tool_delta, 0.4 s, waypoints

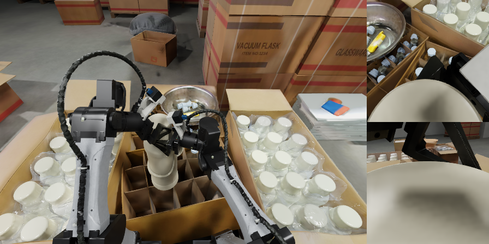R -77 448 382, -96 3 29, 29 4 96, 87. L -70 396 384, 64 56 53, 63 1 -77, 92. Camera 1142, 2 71 70, 100 -2 0

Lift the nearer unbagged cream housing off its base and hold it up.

R511506492496503495460 L493501503500497498501
